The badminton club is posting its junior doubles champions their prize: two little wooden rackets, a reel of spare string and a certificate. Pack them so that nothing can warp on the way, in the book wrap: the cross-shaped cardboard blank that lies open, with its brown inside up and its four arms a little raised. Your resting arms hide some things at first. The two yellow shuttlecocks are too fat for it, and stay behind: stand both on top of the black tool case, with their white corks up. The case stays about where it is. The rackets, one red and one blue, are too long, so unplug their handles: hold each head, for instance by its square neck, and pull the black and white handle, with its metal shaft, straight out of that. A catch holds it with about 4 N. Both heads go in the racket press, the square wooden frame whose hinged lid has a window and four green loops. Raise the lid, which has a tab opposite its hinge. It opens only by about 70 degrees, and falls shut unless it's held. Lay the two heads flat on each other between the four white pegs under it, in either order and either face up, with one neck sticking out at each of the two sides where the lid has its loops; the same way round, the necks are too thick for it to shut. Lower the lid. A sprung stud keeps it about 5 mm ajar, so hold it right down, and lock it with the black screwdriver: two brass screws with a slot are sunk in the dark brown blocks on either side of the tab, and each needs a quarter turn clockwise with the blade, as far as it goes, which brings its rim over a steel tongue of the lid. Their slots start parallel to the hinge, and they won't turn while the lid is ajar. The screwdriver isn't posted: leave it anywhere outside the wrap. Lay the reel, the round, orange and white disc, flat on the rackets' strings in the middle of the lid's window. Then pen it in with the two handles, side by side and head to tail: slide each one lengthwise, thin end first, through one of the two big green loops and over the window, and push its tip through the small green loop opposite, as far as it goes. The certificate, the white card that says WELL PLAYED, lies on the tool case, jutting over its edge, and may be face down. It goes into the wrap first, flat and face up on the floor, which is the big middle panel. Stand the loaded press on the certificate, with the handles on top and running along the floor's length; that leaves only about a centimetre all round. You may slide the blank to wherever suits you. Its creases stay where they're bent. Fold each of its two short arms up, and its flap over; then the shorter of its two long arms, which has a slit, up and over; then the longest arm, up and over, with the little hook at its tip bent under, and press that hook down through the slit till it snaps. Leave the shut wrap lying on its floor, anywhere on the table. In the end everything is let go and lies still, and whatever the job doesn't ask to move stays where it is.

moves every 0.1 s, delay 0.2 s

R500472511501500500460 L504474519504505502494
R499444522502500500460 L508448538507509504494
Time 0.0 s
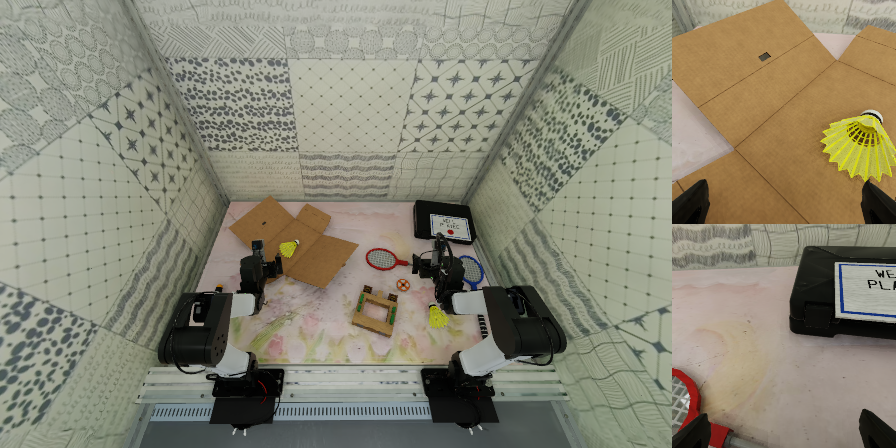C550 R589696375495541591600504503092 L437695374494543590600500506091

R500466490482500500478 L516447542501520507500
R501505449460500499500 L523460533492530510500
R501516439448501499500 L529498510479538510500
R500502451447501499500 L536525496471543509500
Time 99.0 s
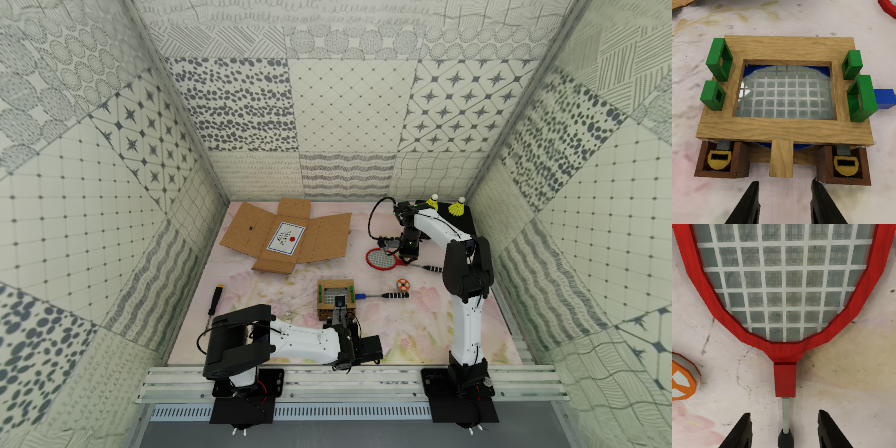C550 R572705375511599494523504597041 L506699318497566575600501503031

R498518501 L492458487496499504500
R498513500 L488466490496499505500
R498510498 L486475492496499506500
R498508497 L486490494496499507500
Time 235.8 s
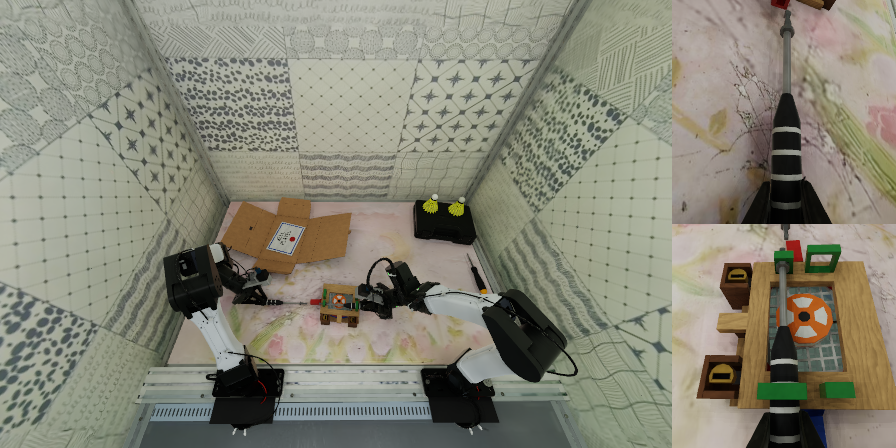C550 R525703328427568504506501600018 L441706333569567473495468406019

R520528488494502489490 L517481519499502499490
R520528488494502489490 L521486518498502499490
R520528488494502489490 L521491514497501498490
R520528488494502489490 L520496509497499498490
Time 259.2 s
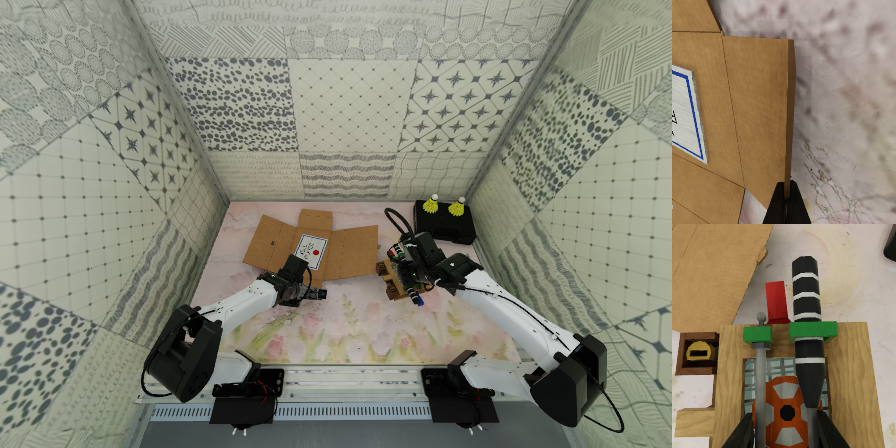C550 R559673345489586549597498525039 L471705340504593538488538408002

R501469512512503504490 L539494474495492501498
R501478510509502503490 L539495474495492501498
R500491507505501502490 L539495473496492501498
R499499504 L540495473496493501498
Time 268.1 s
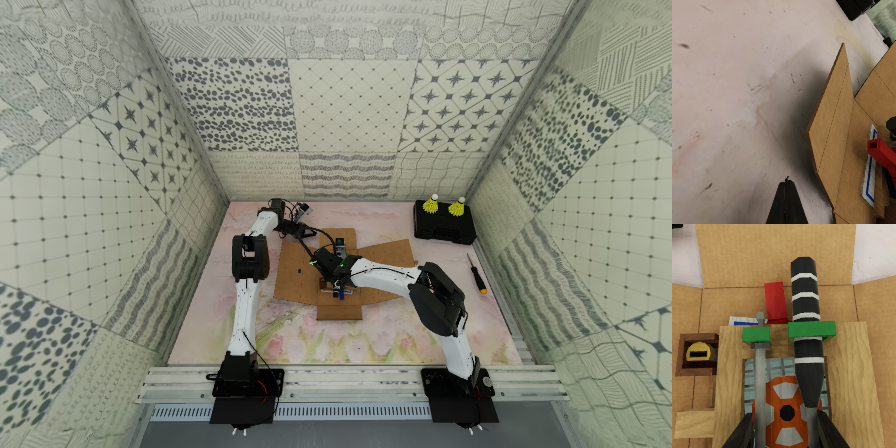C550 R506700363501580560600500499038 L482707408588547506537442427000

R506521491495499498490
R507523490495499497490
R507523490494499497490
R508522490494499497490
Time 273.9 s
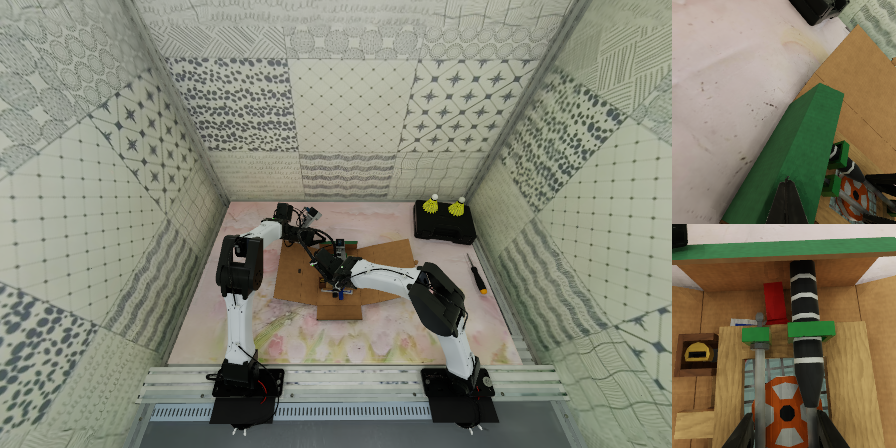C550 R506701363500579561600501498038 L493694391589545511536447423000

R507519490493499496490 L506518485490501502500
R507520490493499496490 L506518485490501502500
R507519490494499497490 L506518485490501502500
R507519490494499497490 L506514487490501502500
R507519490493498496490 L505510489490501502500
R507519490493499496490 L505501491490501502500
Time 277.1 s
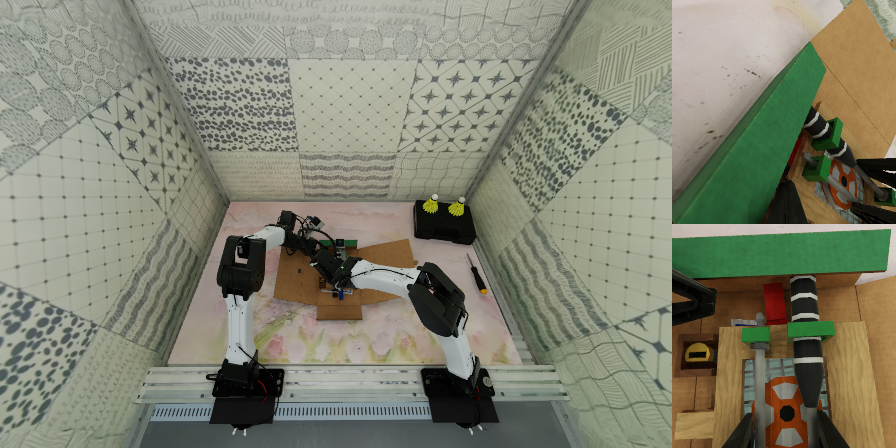C550 R506701363500579562600501498038 L495699383588548504536440429000

R507519490493498496490
R507519490493498496490
R507519490493499496490
R507519490493499496490 L500500498
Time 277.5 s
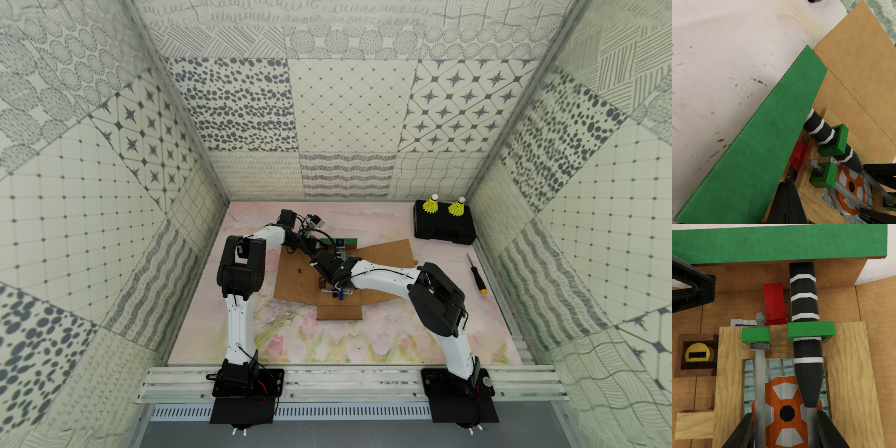C550 R506701363500579562600501498038 L495699384588548506536442427000

R507519490493499496490 L500500498
R506519491493498497490 L500500498
R506519491493498497490 L501500498
R506519490493498497490 L501500498
R507519490493499496490 L501500498
R508519490493499496490 L500500498
R508519490493499496490
R507519490493498496490
R507519490493498496490
R507519490493498496490
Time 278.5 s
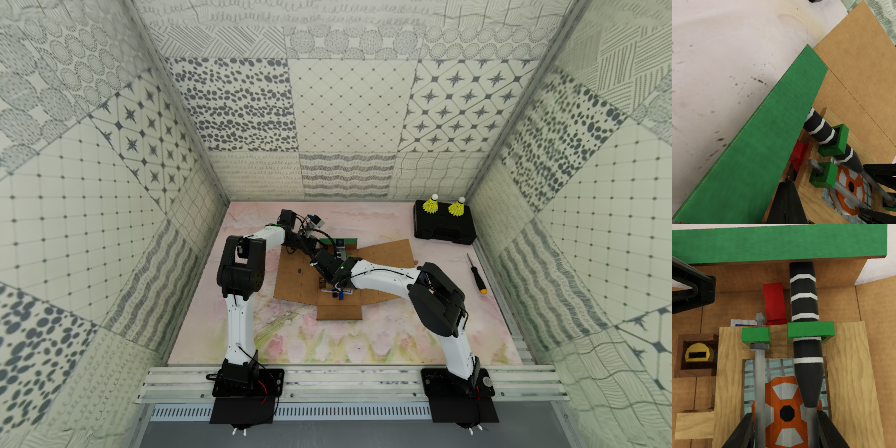C550 R506701363500579562600501498038 L495699384588548506537441428000

R507519490493499496490
R507519490493499496490 L500494499
R507519490493499496490 L499489499
R507519491493498496490 L498479502
R506519491493498497490 L497469506
R506519491493498497490 L498467521
R507519490493499496490 L497469534503501499500
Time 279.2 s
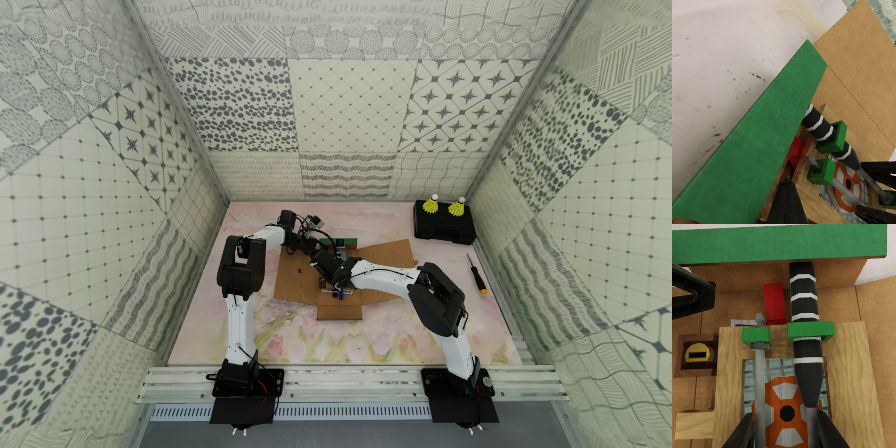C550 R506701363500579562600501498038 L495698384587548504537439430000

R508519490493499496490 L497484542
R508519490493499496490 L497502541
R507519490493498496490 L497518529496501501500
R507519490493498496490 L497523519497501500500
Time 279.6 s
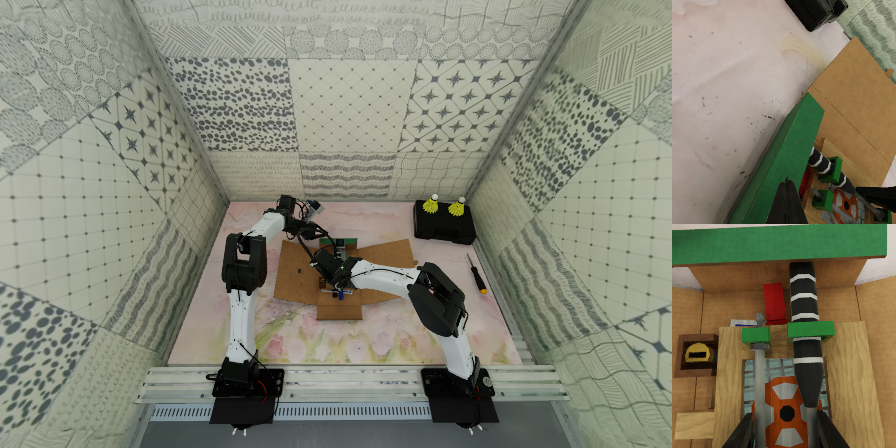C550 R506701363500579562600501498038 L495691398588547507536443426000

R507519490493498496490 L497522507
R507519490493499496490 L498517504
R507519490493499496490 L498507502
R507519490493498496490 L499501501503501499500
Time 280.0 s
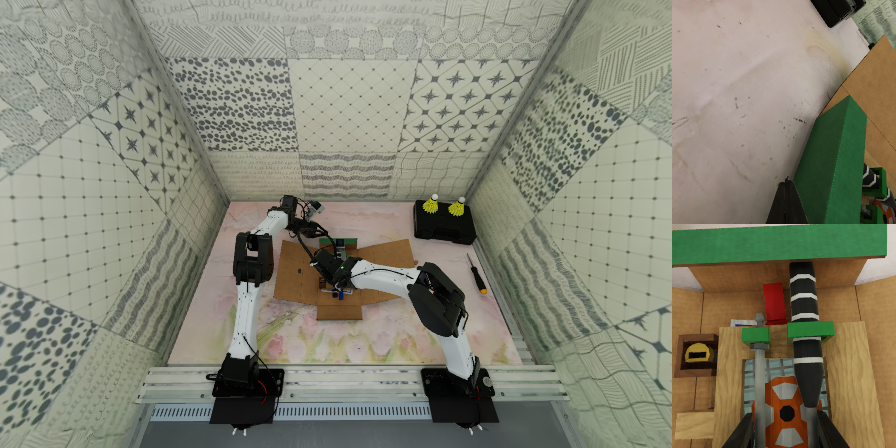C550 R506701363500579562600501498038 L494700402588548504536439429000

R506519490493498497490 L499499496503501499500
R506519490493498497490 L499498491
R507519490493498496490 L499495488503501500500
R508519490493499496490 L499484489505501499500
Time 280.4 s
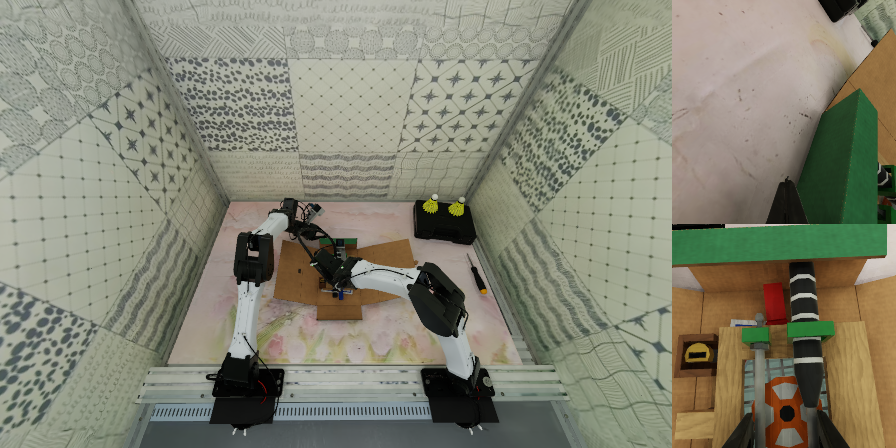C550 R506701363500579562600501498038 L494705400588548503536438431000

R508519490493499496490 L500474493508501499500
R508519490493499496490 L502471494508501499500
R507519490493498496490 L504473496507501499500
R507519490493498496490 L504475498505502499500
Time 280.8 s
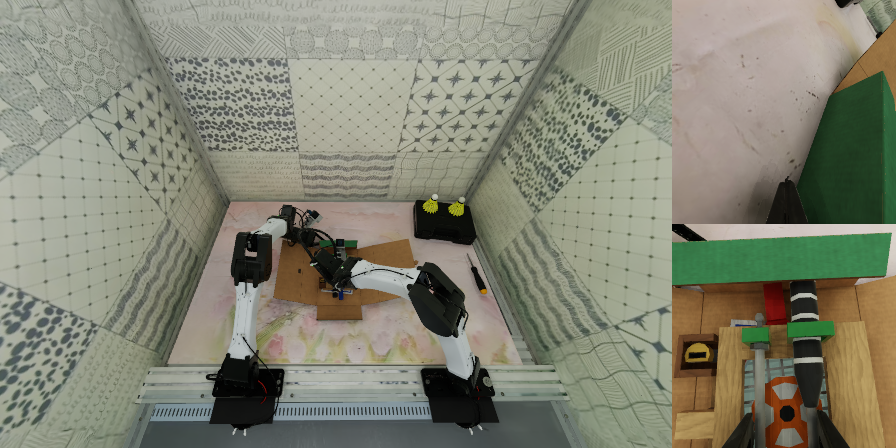C550 R506701363500579562600501498038 L492707397587548504537438431000

R507519490493498496490 L505476498504502499500
R507519490493498496490 L505477498503502499500
R507519490493499496490 L505476499504502499500
R507519490493499496490 L505477498504502499500
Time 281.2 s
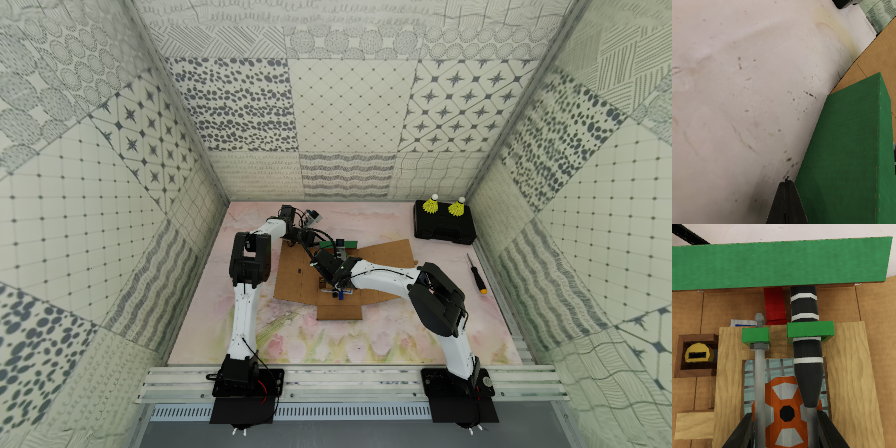C550 R506701363500579562600501498038 L492707397587548505537439430000

R507519490493498496490 L505477499504502499500
R507519490493498496490 L505481499503501499500
R507519490493498496490 L504490499
R507519490493498496490 L503497499
R507519490493498496490 L502502499
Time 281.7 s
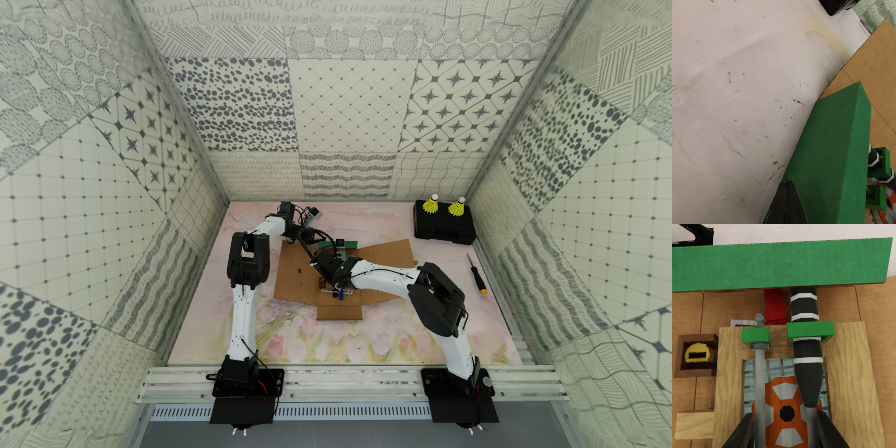C550 R506701363500579562600501498038 L493701397588548506537442427000

R507519490493498496490 L502502499
R507519490493498496490 L502502499
R507519490493498496490 L502502499
R507519490493498496490 L502502499
R507519490493498496490 L502502499
R507519490493498496490 L502502499
R507519490493498496490 L502502499
R507519490493498496490 L502502499
R507519490493498496490 L501502499
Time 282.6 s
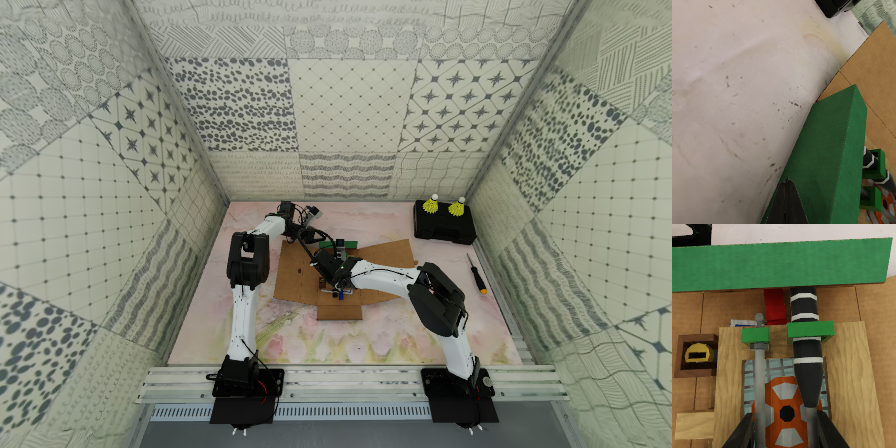C550 R506701363500579562600501498038 L493701397588548506537442428000

R507519490493498496490 L501502499
R508519490493498496490 L501502499
R508519490493498496490 L501502499
R507519490493498496490 L501502499
R508519490493498496490 L501502499
R506515492495499497490 L500501500
R505511495496499497490 L500501501
R503506497498500498490 L499500502
R501502500499500500490 L499500503
R500502499499500500517 L497502503
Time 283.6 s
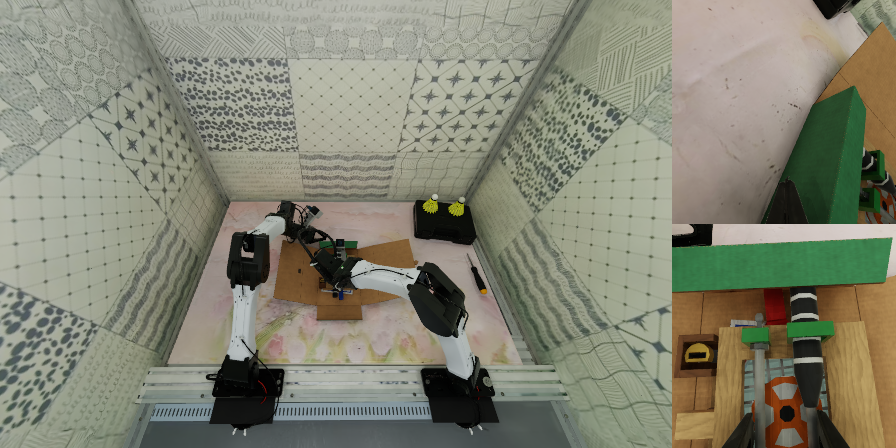C550 R506701363500578562600501498038 L493700397588547506536442427000

R500501500499500500517 L495506502
R501502499499500499512 L490509506500498502500
L486511509500496503500
R500495499 L485511509501496504500
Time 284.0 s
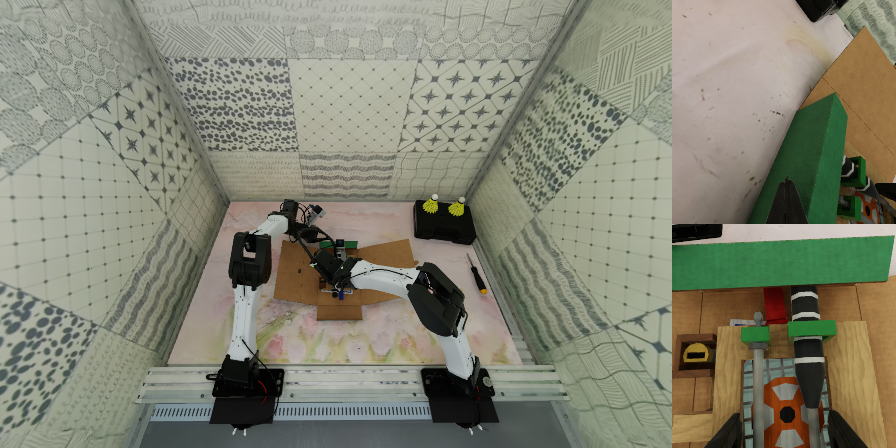C550 R506702363501579562600501498054 L497697395590544502532440427000

R501491498 L486511509501497504500
R500478496 L488511508501497504500
R499463495 L490510507501497504500
R498457494 L493507503500498503500
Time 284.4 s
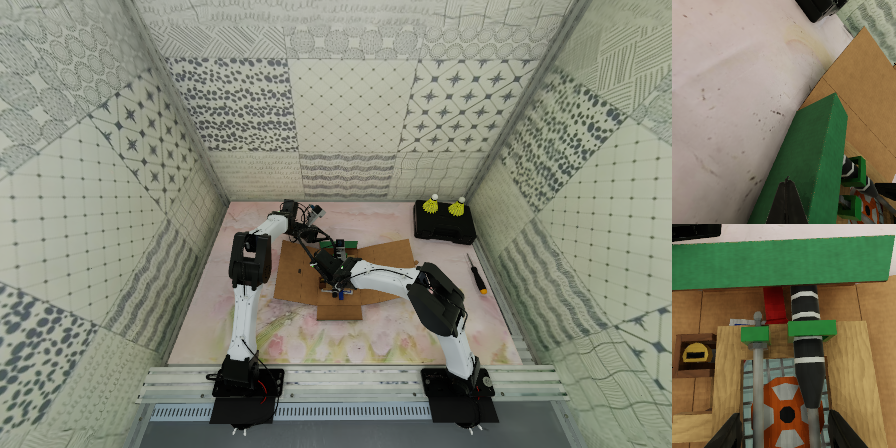C550 R506701363501579561600500498054 L495698397589545503533440427000

R497454495502500503500 L498505500
R499461491501495500491 L501502499
R500467488499491497491
R498471478496479490495 L501499499
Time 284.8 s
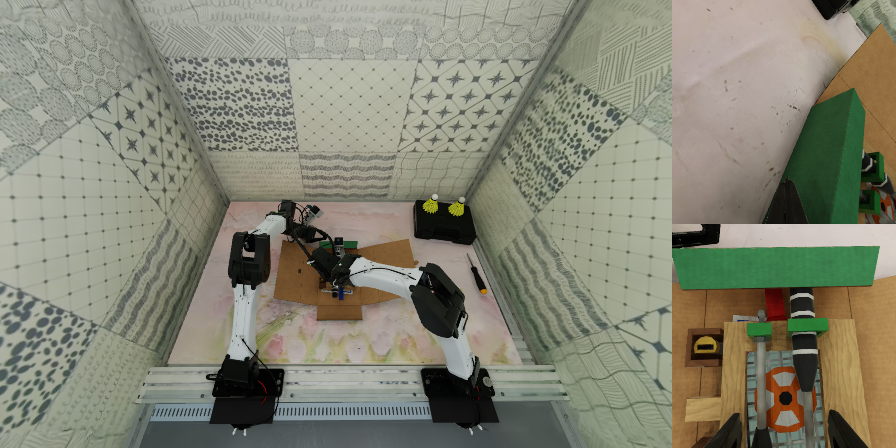C550 R506696361503580559600497499050 L493700398588548505536441428000

R497473468493469485500 L501499499
R496473460491460481500 L501499499
R497474456490456479500 L501499499
R500478455489454477500 L501499499
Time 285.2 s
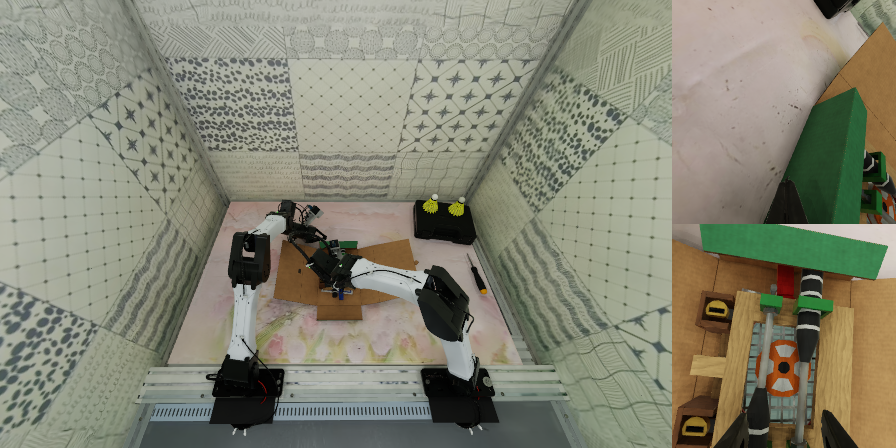C550 R506693353501584554596484522045 L493700398588548505536441428000

R502482454488453477500
R503483453487451477500
R503480453487451479500
R501478453487450481500
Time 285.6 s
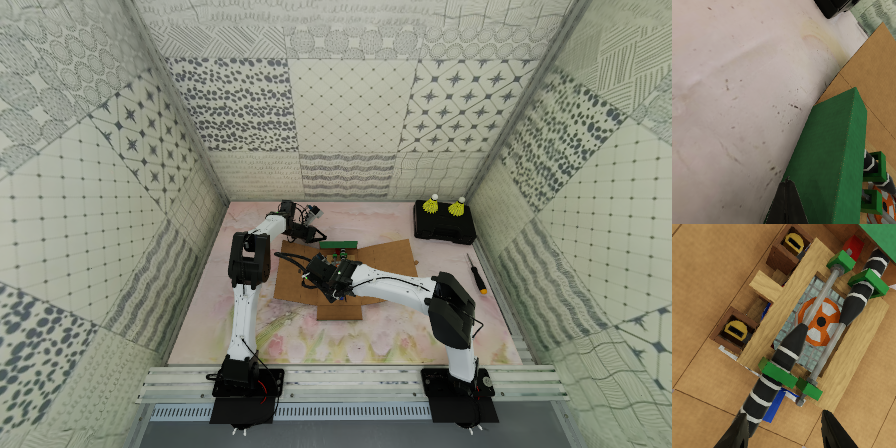C550 R505692340500590543571470563045 L493701398588548505536441428000

R500475454488450483500
R500479456489454486500
R501484458489458488500
R502494464492471492500
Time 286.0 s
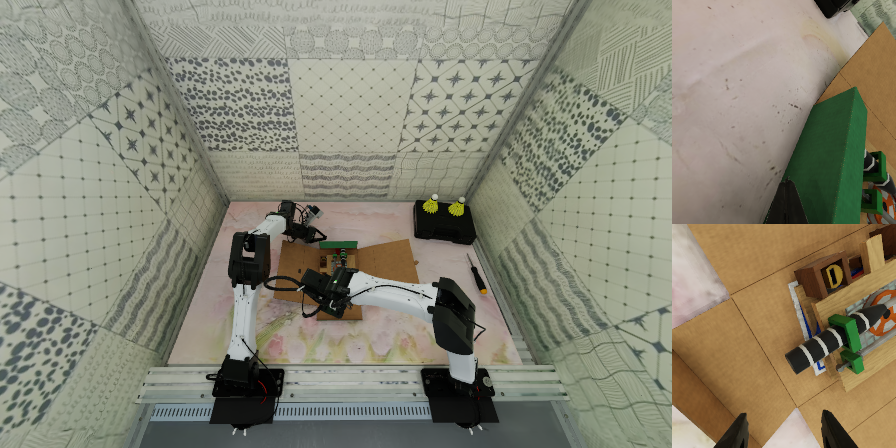C550 R505691327502595531528469591045 L493701398588548505536441428000

R503502470495481496500
R504504479497490499500
R503502486498494501500
R498497495499497504500
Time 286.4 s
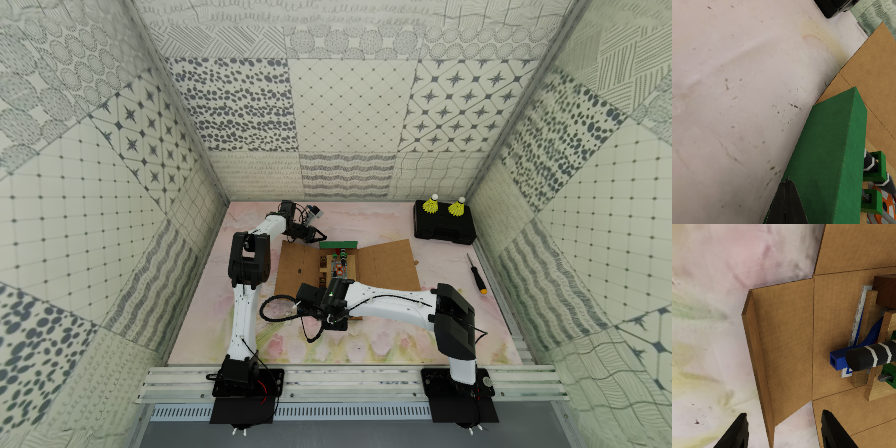C550 R506696317506597525502475597045 L493701398588548505536441428000

R496498499500498505500
R497503501500498505500
R498509503500498504500
R498508504499498504500
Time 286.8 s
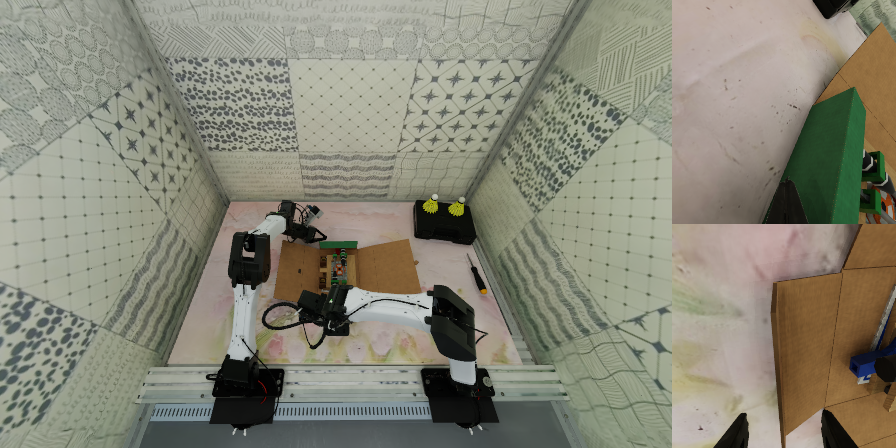C550 R506699316505597525502475597045 L493700397588547505536441428000

R497505504499498504500
R497500503499498503500
R498498502
R500497502
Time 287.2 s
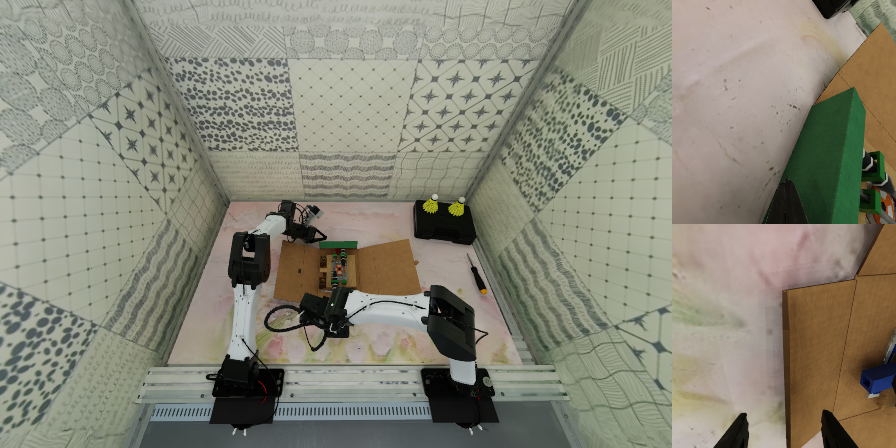C550 R505702317502597526501474597045 L493700397588547505536441428000

R501497501
R501497501
R502497500
R502497500
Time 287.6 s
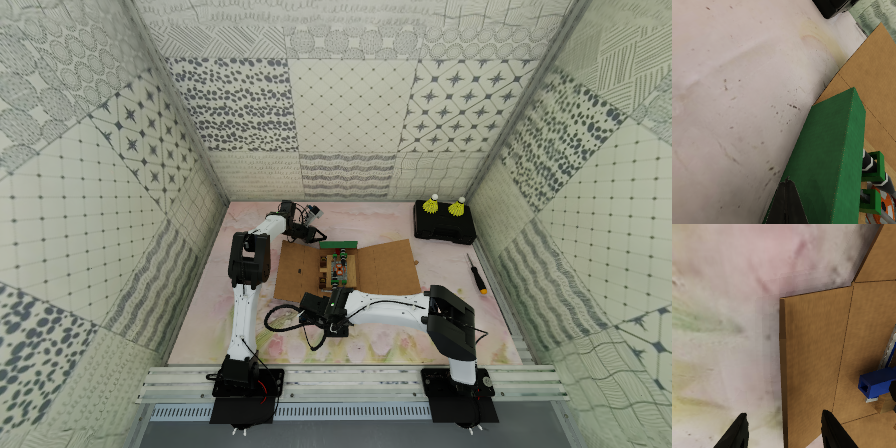C550 R505702317501597526500474597045 L493700397588547505536441428000

R501497500
R501496500
R501496500
R501496500
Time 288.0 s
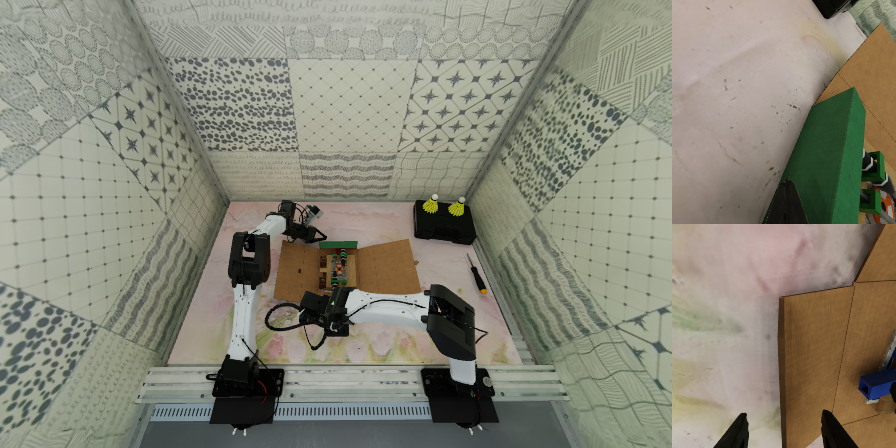C550 R505703317501597525500475597045 L493700397588547505536441428000

R501496500
R500496500
R500496500
R499496501
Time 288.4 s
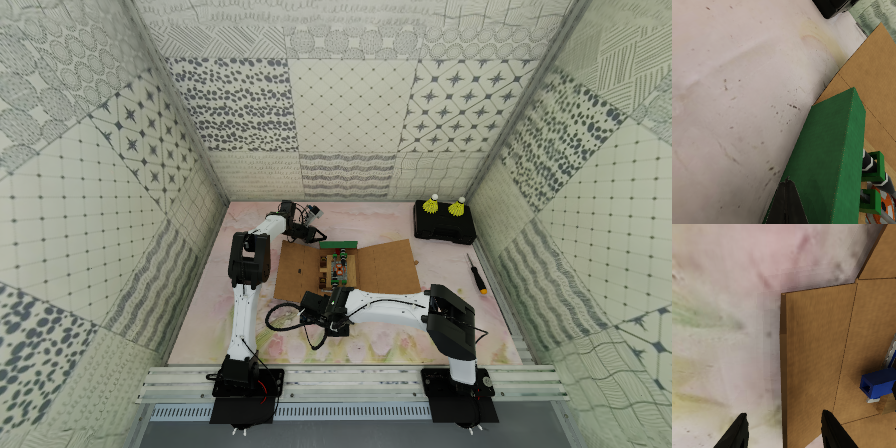C550 R506703317502597524499476597045 L493700397588547505536441428000

R499497501
R499497500
R499498500
hold
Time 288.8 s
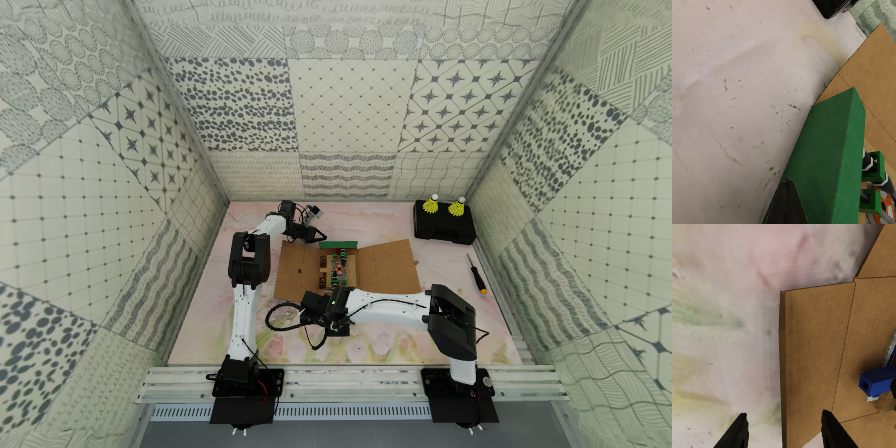C550 R506702317501597524499476597045 L493700397588547505536441428000

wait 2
R500500503
R501500507
R501497514
R502495520
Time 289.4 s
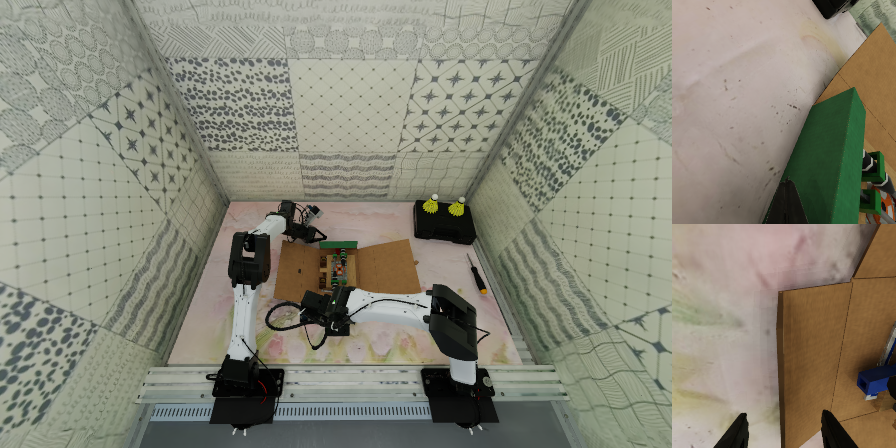C550 R506702318501597524500476597045 L493700398588547505536441428000

R500489521
R498485520
R498482519
R498482522
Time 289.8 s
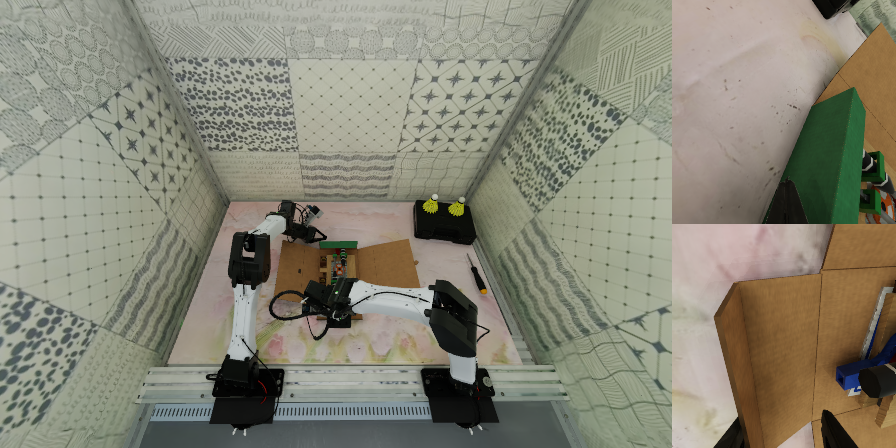C550 R507699323501597524501476597045 L493700398588547505536441428000

R498485524
R498488525
R499493526
R500499526500498497500
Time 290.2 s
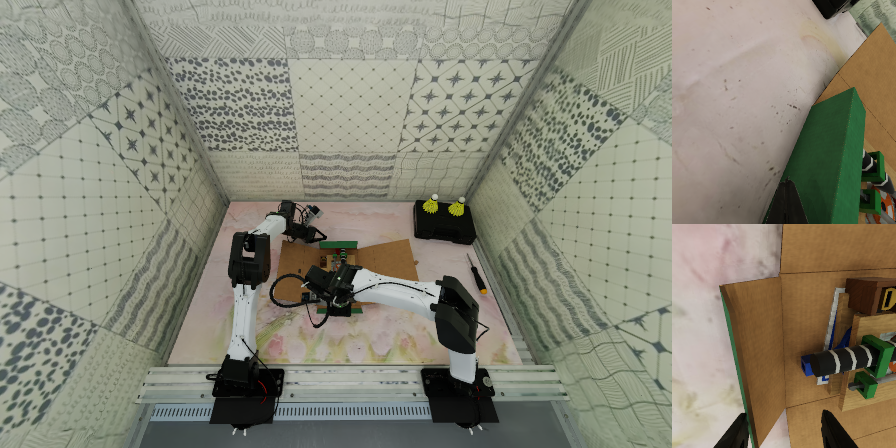C550 R506691330499597525502475597045 L493700398588547505536441428000

R501506526499498496500
R501511524498498495500
R500515522498498496500
R499518519498498496500
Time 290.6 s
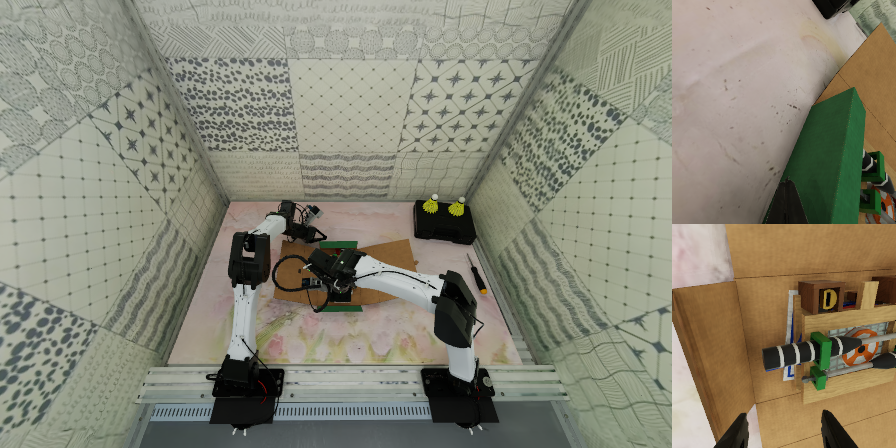C550 R506687339498596526502474596045 L493700398588547505536441428000

R499522512498498496500
R497524508499498497500
R496523504499498498500
R496522503
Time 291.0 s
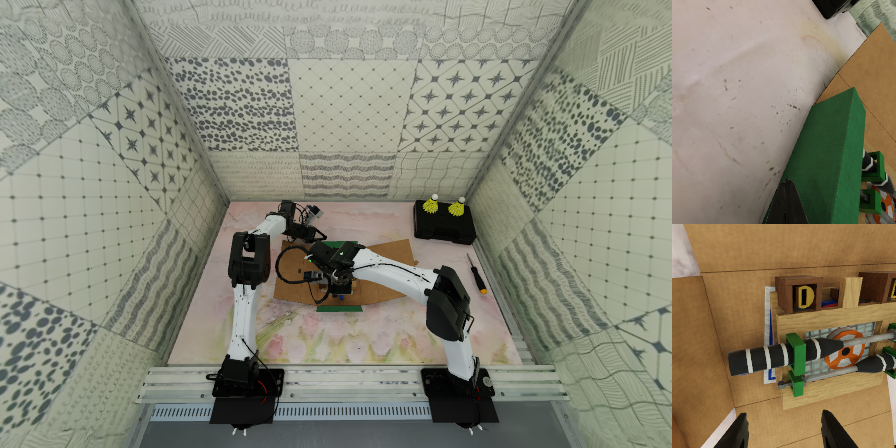C550 R507690344500597526501474597045 L493700398588547505536441428000

R498522502498499498500
R499520501498499497500
R499519501498499497500
R499519501498499497500
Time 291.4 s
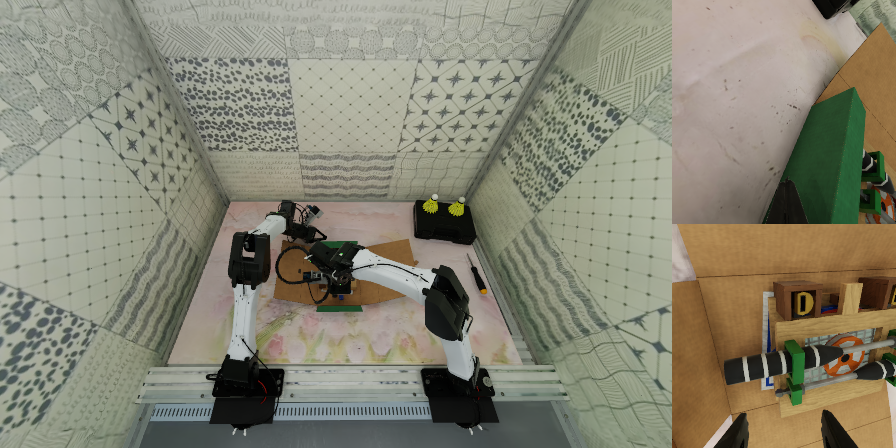C550 R506690344499596527501473596045 L493700397588547505536441428000

R499519501498499497500
R500517500498500497500
R501510500
R500503500
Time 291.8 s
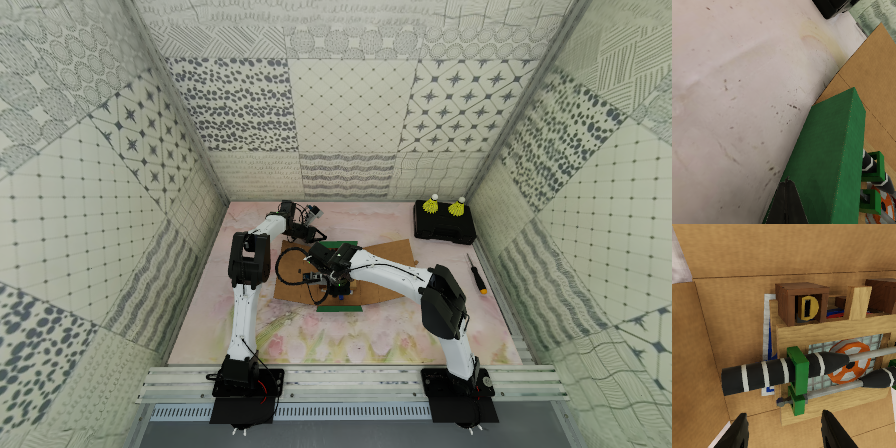C550 R506694345501597525500475597045 L493700397588547505536441428000

hold
hold
R500493496502500501460
R500487492504500500460
